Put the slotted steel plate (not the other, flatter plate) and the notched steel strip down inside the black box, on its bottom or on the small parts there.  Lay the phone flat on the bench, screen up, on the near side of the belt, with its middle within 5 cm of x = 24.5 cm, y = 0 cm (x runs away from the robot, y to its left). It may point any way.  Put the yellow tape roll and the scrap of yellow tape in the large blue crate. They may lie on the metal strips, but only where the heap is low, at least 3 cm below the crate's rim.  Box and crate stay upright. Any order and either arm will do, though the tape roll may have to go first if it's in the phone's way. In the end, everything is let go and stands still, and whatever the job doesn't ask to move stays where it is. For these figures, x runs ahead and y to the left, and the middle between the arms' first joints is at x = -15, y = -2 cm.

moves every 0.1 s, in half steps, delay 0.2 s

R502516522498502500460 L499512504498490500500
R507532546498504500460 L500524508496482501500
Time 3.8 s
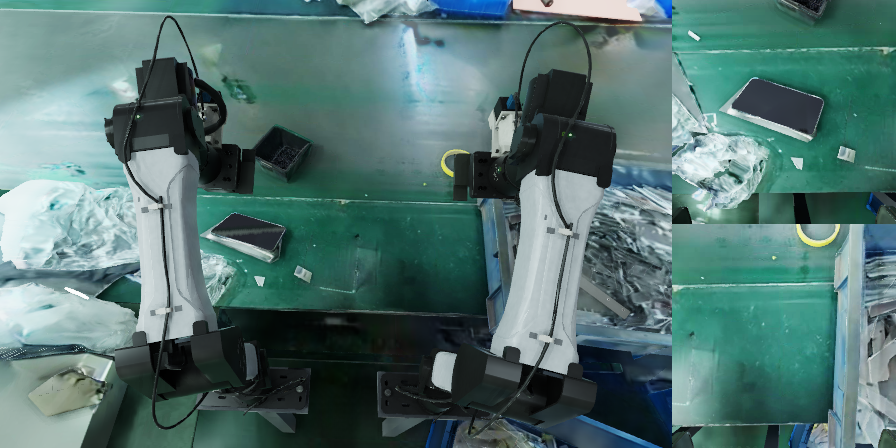C559 R566638348503587548600499496092 L458640354501590543600502495092

R510548565496506501462 L500536512492472500500
R508556572494506501481 L496540513492466500500
R507554570494506501491 L495542515492462500500
R503536546496506501500 L494532509494470499500
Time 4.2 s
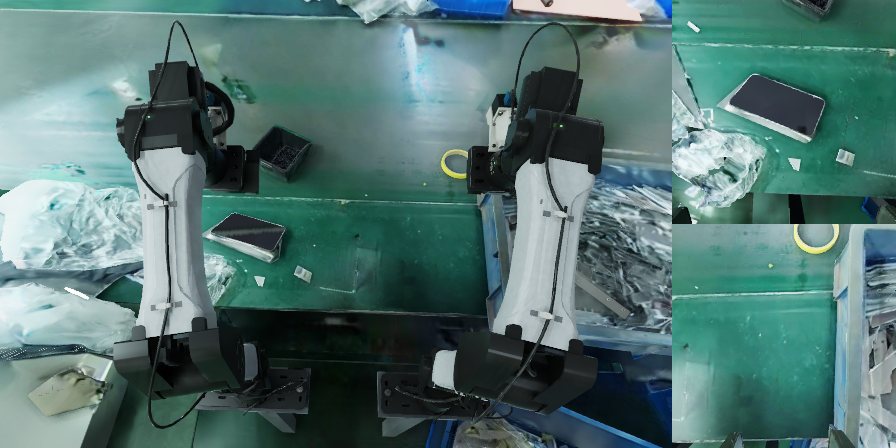C559 R568644357504588548600499494035 L459644355497591540600501504092

R503536546496506501500 L494530509494470499500
R505538558498506500500 L494532511494468499500
R508550572496508501500 L497540515492466500500
R504540552494506501500 L496532511494472499500
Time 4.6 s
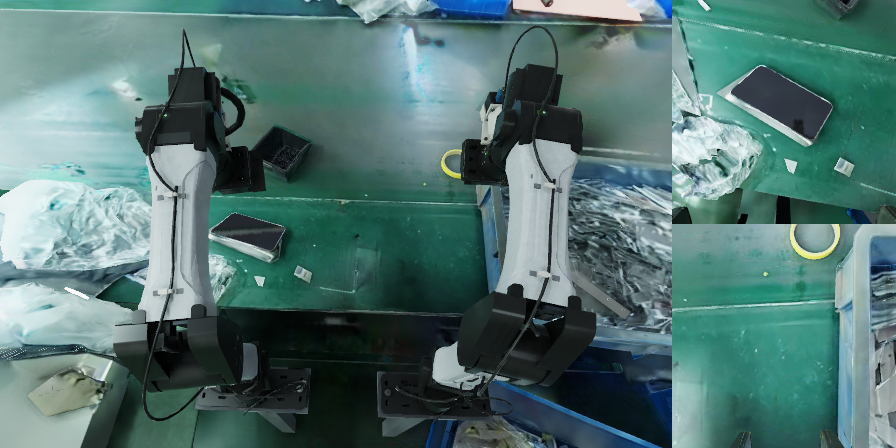C559 R569649364505589546600499492035 L458649357493593536599501516092

R502536553498506500500 L494530509496472499500
R504528562502506500500 L494532511496468499500
R506536576500508500500 L496540513493466497500
R505528558500506500500 L496534511494472499500
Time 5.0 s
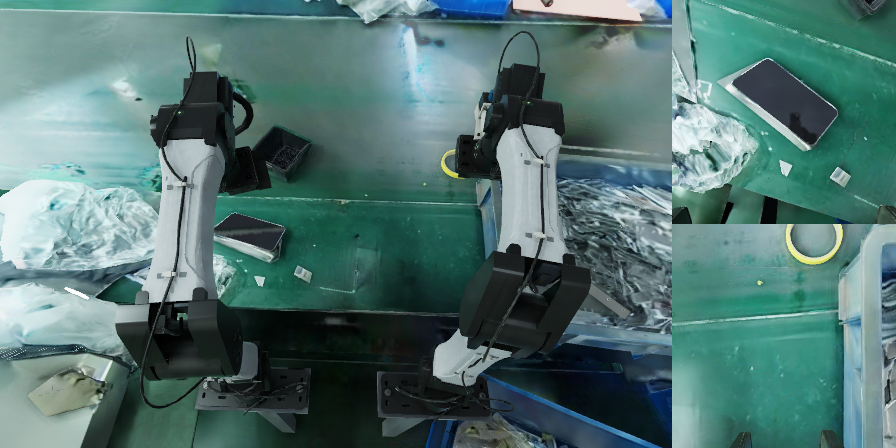C559 R570657373505590542599499489035 L458654358489594532596501529092

R504520562504506499500 L496532511494472499500
R505516570506506499500 L496532513496470499500
R506526584504506499500 L497540515493466497500
R504524564502506500500 L498532509496472499500
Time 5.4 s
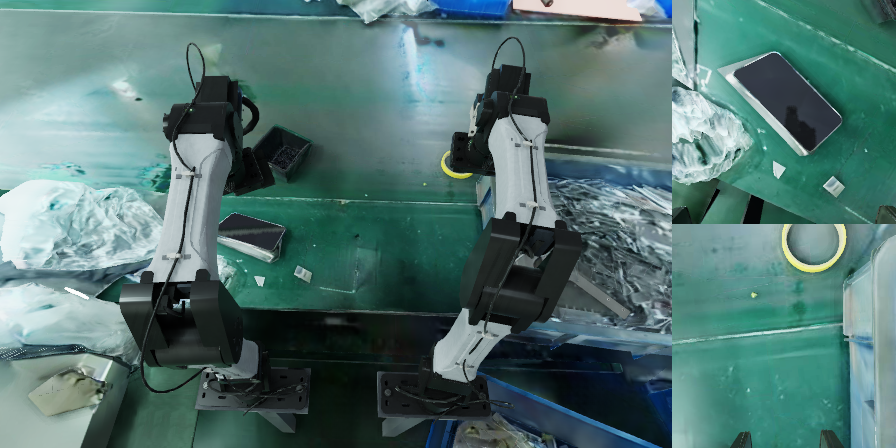C559 R571665381506592539599500486035 L458659360486595527591501542092

R504524564504506499500 L498532509496472499500
R504518573506506499500 L498534511496470499500
R506526586506506499500 L496542513493466497500
R502524565504506499500 L498534509496472499500
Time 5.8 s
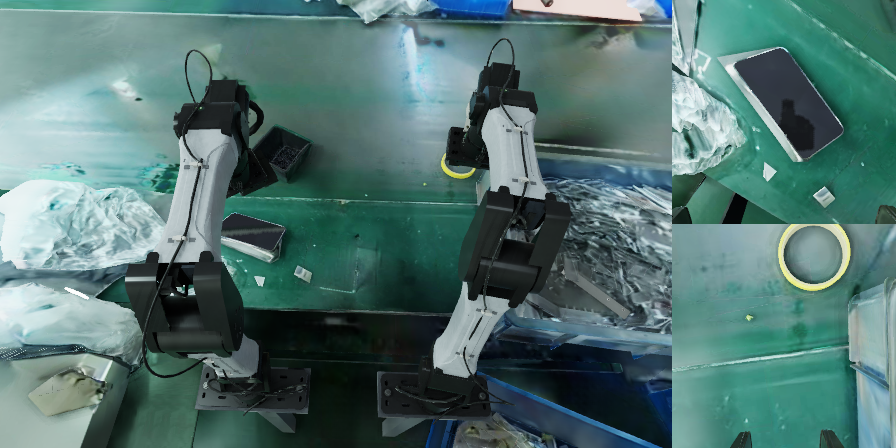C559 R573672391506593537599500484035 L458664362485596522584501554092

R502526565502506500500 L498532509496472499500
R504524573504506499500 L498534511497470496500
R505532582504506499500 L499542514495466497500
R501532557 L498534509495472497500
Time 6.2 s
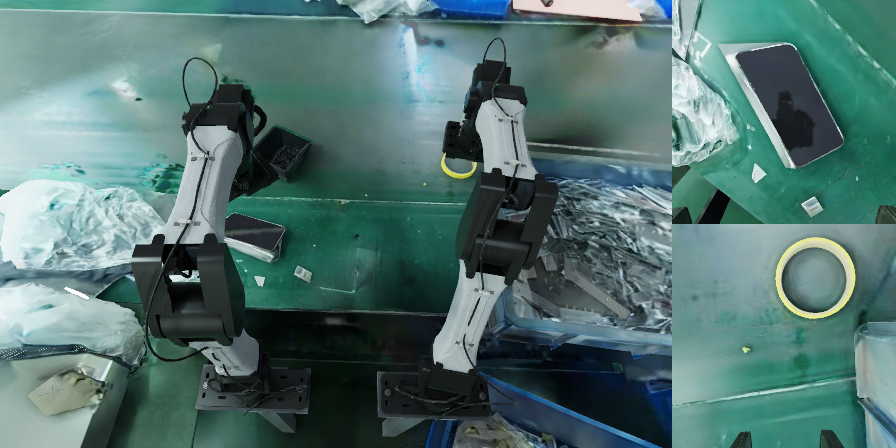C559 R575678402507592537598500481035 L457670364484597516575501566092

R500536555498506500500 L500534508495472497500
R501534561 L498536511495470497500
R502542575502506500500 L498546513495466495500
R499538551 L500536510495474497500
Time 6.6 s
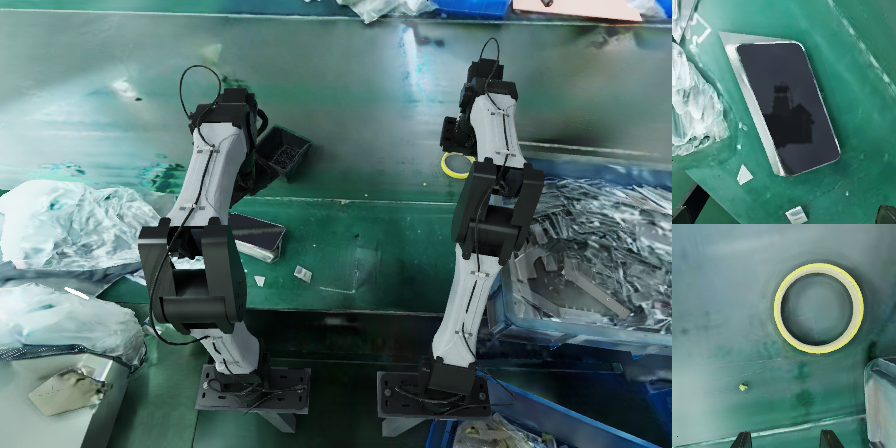C559 R576685410508593535598500479035 L457674365484598512566501575092

R498548545498504500500 L500546510497468494500
R498548543498504498500 L498558513497464493500
R498540541 L500558510495466493500
R495540527 L501560504493472493500
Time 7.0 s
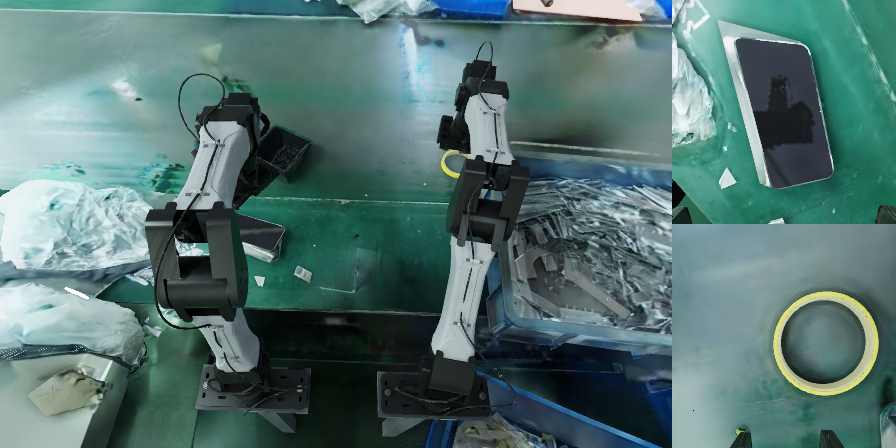C559 R578693419508594534597500477035 L457681368485598508553501585092

R494528520500500500500 L499554504497478493500
R495514519 L498552500497482494500
R495512519 L496548499497484494500
R495512517502500500500 L495538497497486494500
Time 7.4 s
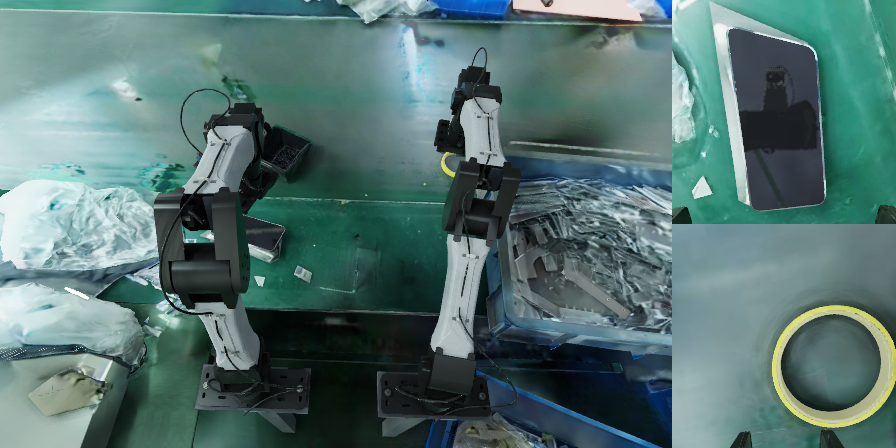C559 R578699421508595531597499476035 L457689369486599505545502589092

R495510517 L495532497497490494500
R494508513 L497530496497494496500
R494504509 L497530496497496496500
R494502509 L497528494497496496500
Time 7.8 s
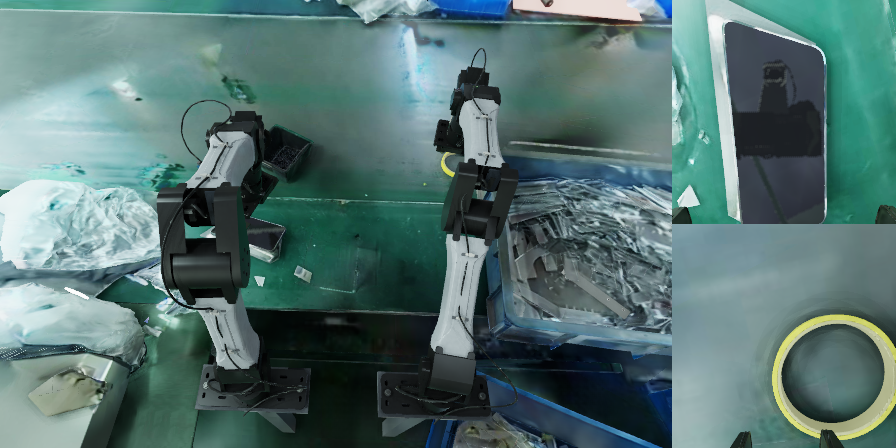C559 R578701422508595532597499476035 L457694369486599504541502591092

R494502509 L495528495497496496500
R494502509 L495524495
R494502509 L497520494
R494502509 L497516496
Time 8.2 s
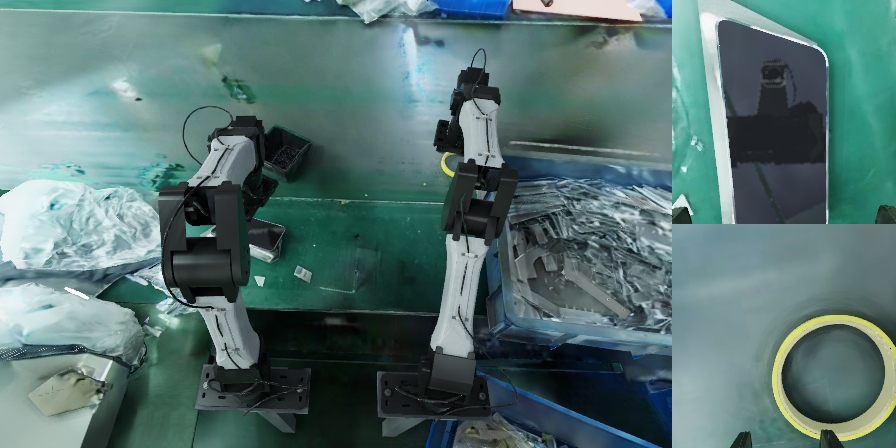C559 R578701422508595532597499476035 L456697370487599504540501592092

R493504507 L497512496
R493504507 L497512496
R493504507 L497510496
R493504507 L497510496
R493504507 L497510496
R493504507 L497510496
R493504507 L497510496
R493504507 L499510496
R493504507 L500506498
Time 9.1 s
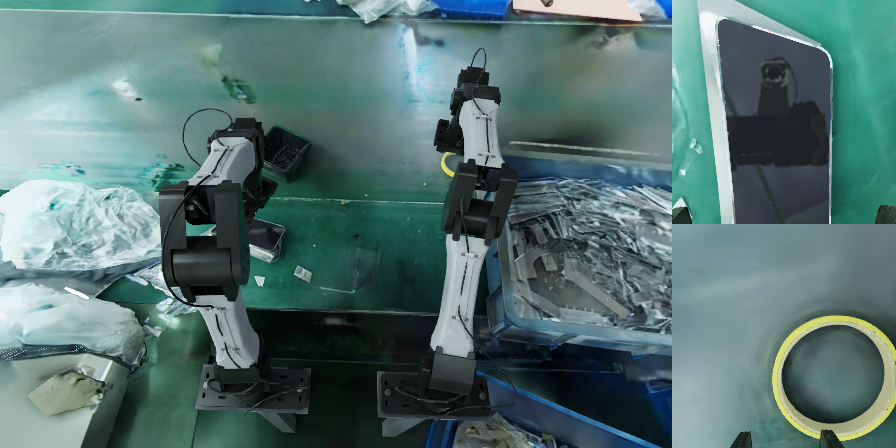C559 R578701422508594532597499476035 L456698369487599504540502592092

R493504507
R493504507
R493504507
R493504507
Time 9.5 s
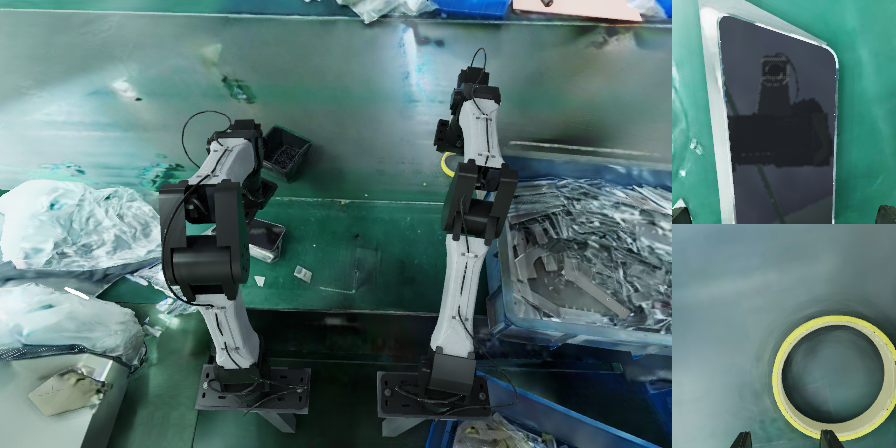C559 R578701422508594532597499476035 L456699369488599503539502592092

R493504507
R493504507
R493504507
R495502505
R496500503
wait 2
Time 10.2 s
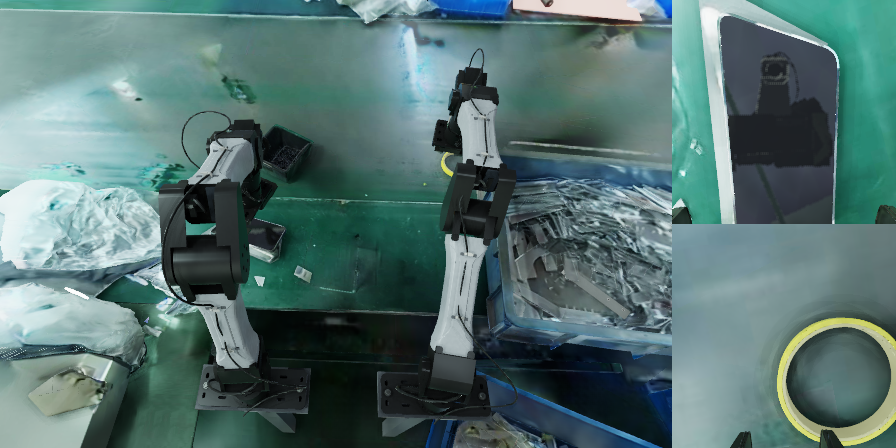C559 R577701423508594532597500476035 L456699369488599503539502592092

R501504504 L500506500
R499508504 L500512498
R499512506 L501516496
R499516506 L500518492
R499522506 L501518494
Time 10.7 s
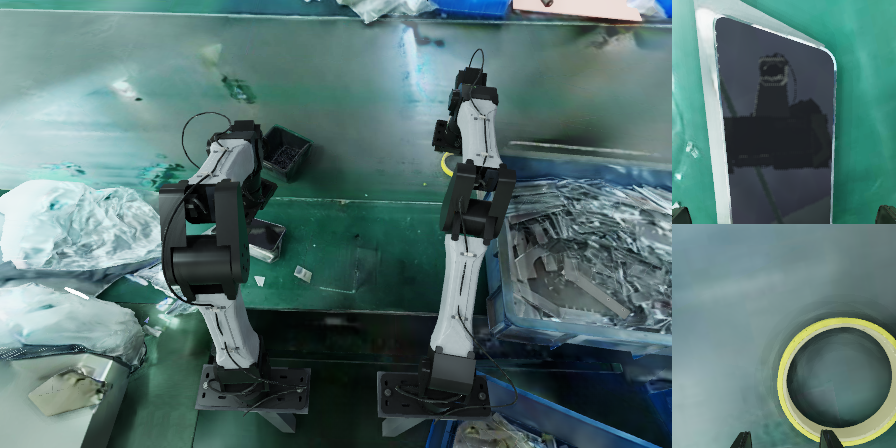C559 R577701423508594532597500476035 L456700369488599503539502592092

R499522504 L501516494
R498524502 L501516494
R498528500 L501516494498498500500
R499534496 L499516494
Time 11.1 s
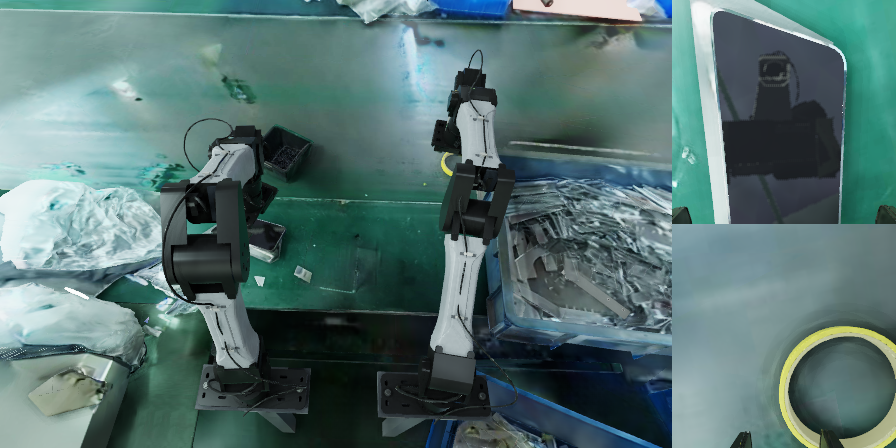C559 R577702424508594534597500476035 L456703369488599503539502592092

R499538494 L499516496
R499538494 L499518496
R499536496 L499516496
R499534496 L499516496
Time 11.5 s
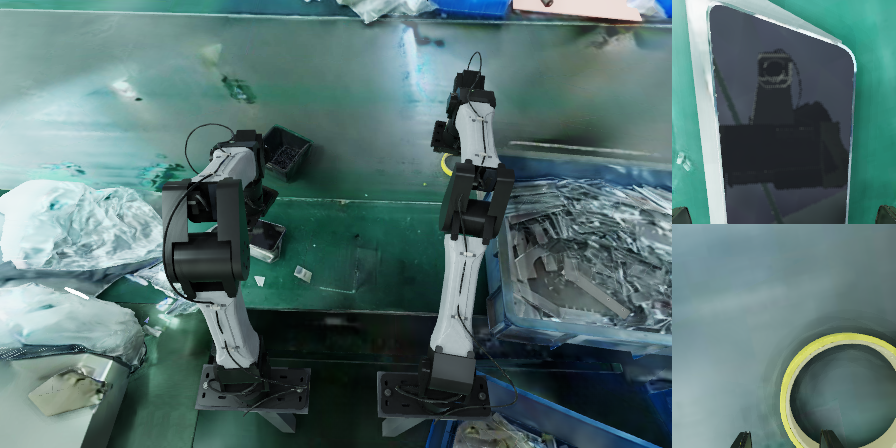C559 R577704425508594534597500476035 L456706368488599503538502592092

R499536496 L497516496
R500532498 L497516496
R499534496 L499518496
R499536496 L499518496
